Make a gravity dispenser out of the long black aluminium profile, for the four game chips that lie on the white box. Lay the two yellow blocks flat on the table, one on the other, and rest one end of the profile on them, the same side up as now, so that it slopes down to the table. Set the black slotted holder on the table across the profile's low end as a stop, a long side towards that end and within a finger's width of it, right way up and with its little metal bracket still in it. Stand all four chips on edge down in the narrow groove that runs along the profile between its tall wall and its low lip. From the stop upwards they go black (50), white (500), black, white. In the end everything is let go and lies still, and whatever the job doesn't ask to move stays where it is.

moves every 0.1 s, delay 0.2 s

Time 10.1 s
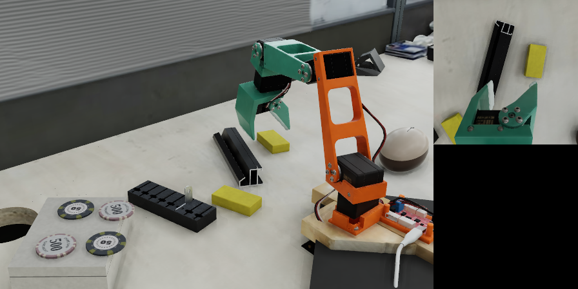C525 R514575426491595529412506453044

R509502526508505501500
R507501521507503501500
R505500513504501500500
R505501510504501500500
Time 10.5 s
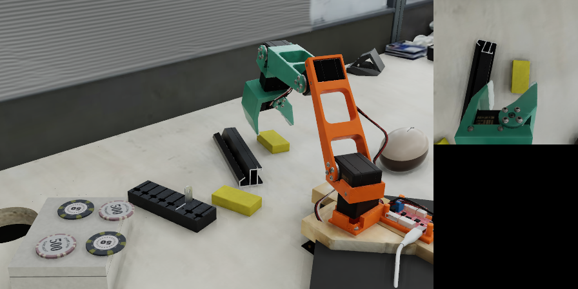C525 R517576434491593537409508459044

R505503510505501500500
R505504510505500500500
R503502509505500500500
R504502508505501500500
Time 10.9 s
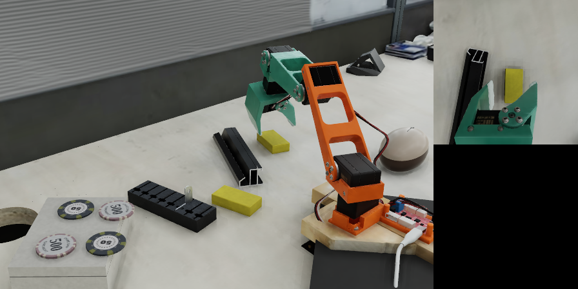C525 R518578439491590542408509462044

R504501508505501500500
R504502507504500500500
R504502507504500500500
R503499505
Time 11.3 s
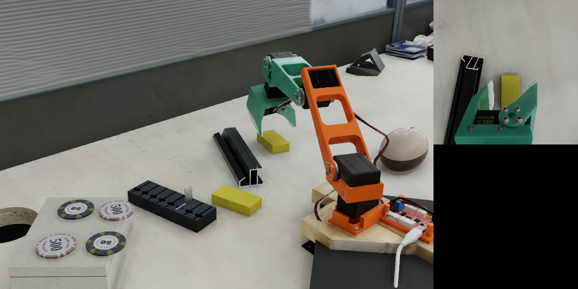C525 R519579442491588547408510463044

R502498503
R502498502
R503498502
R503498502
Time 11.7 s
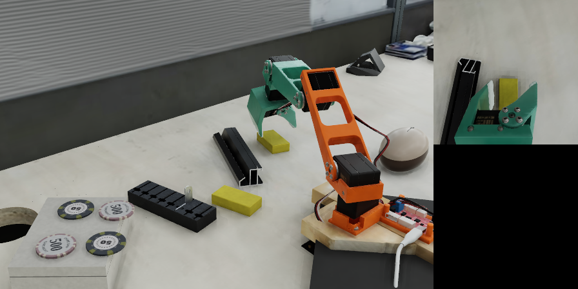C525 R519580443491586549407511464044

hold
hold
hold
hold
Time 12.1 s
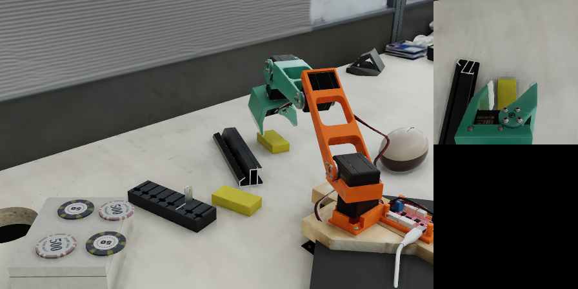C525 R519579444491586550407511464044

hold
R497502498499500501500
R494505496497500501500
R495509498
R497514499
R501512499499502501500
R505508499499503501500
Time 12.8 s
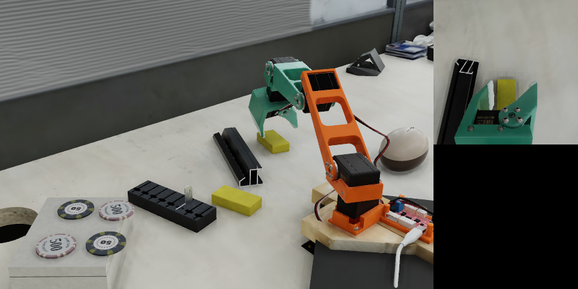C525 R520581444491586550407512464044

R504503500
R502501500499502501500
R501500501500502501460
R500500500500502501460
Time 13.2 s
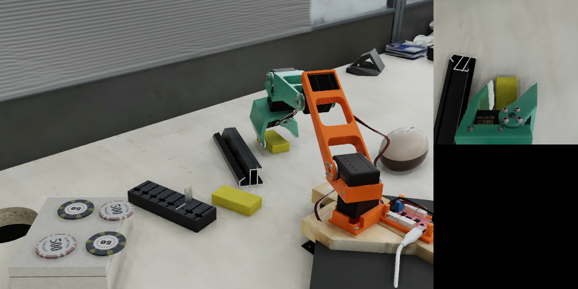C525 R520584443492587549407511464044

R500500500499502501470
R500500500500501501473
R500500500500501501473
R500501499499501500473
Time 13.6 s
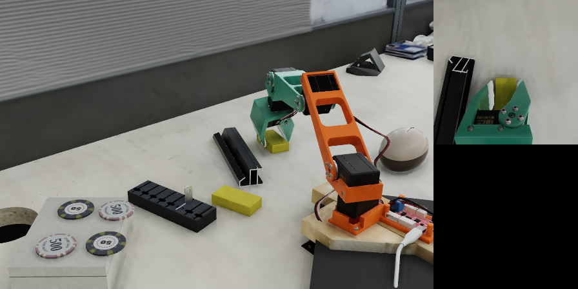C525 R520584444492586550407511465029

R500493500
R499484501
R494479492502498501490
R489479482501496501490
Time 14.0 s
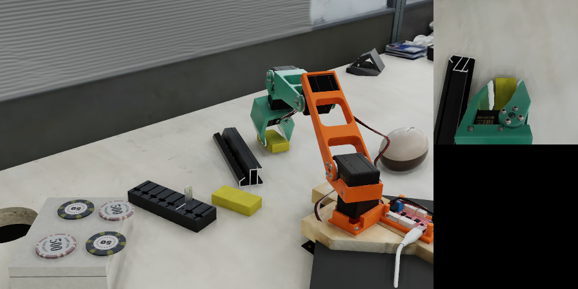C525 R520584443492587549407511465029

R487483473501494501490
R485488469501491501490
R487491469500492500490
R487494469501491501490
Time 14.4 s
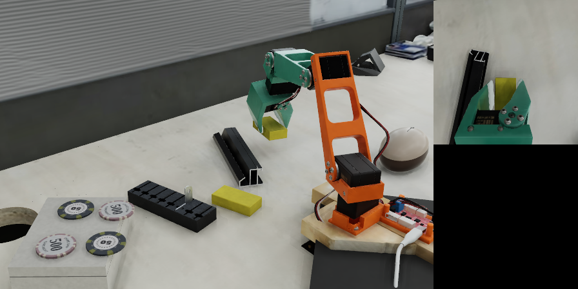C525 R518575435489587549408510461029

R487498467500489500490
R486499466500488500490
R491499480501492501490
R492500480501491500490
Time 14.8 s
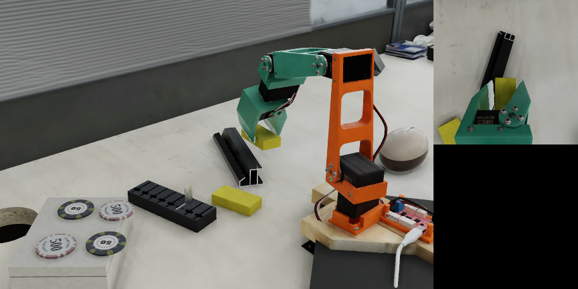C525 R513573422482587546414509449029

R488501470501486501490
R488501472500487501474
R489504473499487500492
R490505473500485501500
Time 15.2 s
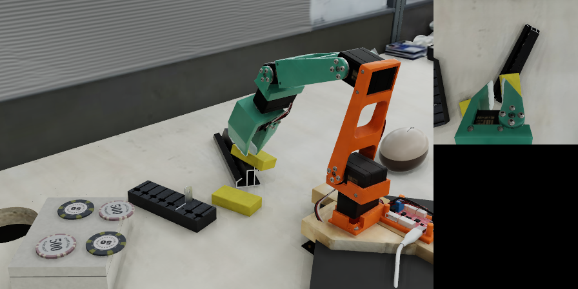C525 R509573412475586544423509437004

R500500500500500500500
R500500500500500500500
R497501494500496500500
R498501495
